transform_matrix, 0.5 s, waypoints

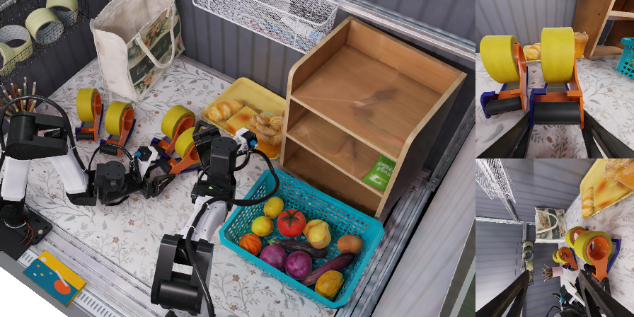R 377 -73 230, 62 74 -25, -5 -27 -96, 71. L 329 42 44, 90 -35 -25, -34 -94 5, 60. Camera -249 -593 1248, 49 33 -81, 55 -83 -1
right matrix: 0.781 -0.051 0.623 0.377 -0.611 -0.275 0.743 -0.073 0.133 -0.960 -0.246 0.230; gripper: 0.071
left matrix: 0.252 -0.345 0.904 0.329 -0.038 -0.937 -0.347 0.042 0.967 0.053 -0.249 0.044; gripper: 0.060

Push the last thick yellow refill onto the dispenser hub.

right matrix: 0.780 -0.053 0.623 0.378 -0.611 -0.276 0.742 -0.074 0.133 -0.960 -0.248 0.230; gripper: 0.072
left matrix: 0.271 -0.356 0.894 0.324 -0.098 -0.935 -0.342 0.045 0.958 0.005 -0.288 0.032; gripper: 0.019
